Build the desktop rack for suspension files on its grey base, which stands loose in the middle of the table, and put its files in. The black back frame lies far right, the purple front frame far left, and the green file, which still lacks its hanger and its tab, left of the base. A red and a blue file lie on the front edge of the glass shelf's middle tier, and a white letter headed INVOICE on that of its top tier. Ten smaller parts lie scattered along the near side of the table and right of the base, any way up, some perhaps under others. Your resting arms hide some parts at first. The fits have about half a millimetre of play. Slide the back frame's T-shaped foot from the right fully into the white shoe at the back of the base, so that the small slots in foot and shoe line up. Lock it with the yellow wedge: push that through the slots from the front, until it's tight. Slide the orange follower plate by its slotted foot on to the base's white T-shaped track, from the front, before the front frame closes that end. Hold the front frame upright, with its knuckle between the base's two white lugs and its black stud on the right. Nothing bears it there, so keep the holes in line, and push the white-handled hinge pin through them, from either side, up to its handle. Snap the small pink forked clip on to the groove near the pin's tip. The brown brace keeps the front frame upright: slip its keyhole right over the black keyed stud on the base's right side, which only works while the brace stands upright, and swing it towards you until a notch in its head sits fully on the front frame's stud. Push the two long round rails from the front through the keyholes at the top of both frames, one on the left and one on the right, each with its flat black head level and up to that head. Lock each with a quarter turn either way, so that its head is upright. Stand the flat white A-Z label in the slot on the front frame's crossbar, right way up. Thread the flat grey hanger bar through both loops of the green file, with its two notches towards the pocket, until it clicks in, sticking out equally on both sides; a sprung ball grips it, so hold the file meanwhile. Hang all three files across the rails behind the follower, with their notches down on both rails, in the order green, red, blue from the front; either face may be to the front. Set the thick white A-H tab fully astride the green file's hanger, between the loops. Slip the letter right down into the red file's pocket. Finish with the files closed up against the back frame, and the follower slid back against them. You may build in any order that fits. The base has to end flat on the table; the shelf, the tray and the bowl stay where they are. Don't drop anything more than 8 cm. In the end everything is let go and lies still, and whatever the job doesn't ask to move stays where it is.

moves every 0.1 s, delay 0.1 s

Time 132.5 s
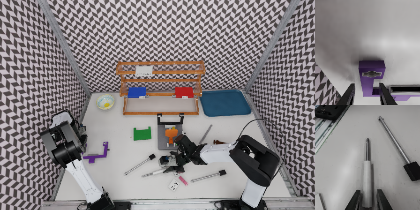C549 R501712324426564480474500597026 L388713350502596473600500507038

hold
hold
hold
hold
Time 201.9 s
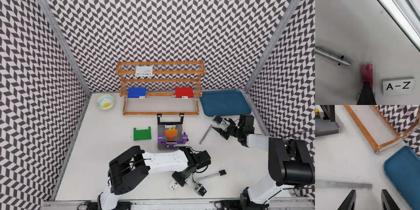C549 R576698384449554566555462574040 L525712313501600500427501431000

L503468504501496499500
L503469506501491498500
L504473508501486498500
L506475510500483498500
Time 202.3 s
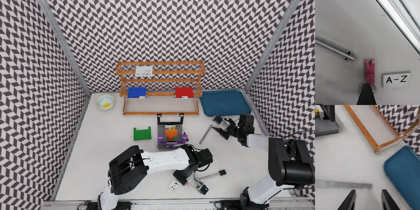C549 R576698384449554566555462574040 L526708314501600500429501429000

L512476516500479498500
L516480520500475499500
L519489521499473500500
L519494521499472501500
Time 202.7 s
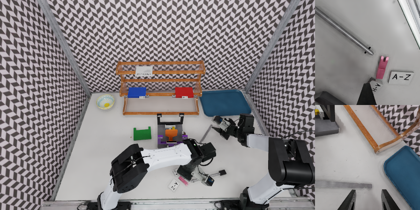C549 R576698384449554566555462574040 L531703319503600501444503417000

L519496521499472501500
L520495523499472500500
L519496522499472500500
L518497520499472500500
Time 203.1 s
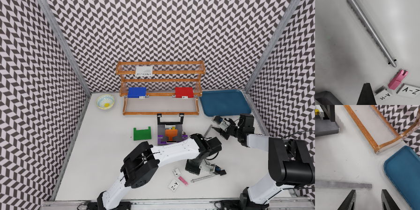C549 R576698384449554566555462574040 L539705325502600501466502406000

L510496513499479500500
L507497510499479500500
L506498509499478500500
L507496509499481499500
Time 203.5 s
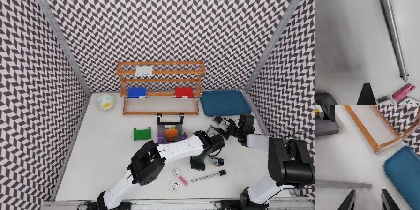C549 R576698384449554566555462574040 L543707329502600501486501401000

L504499507500487499500
L500500504500492500500
L501499503500495499500
L501502503500497499500
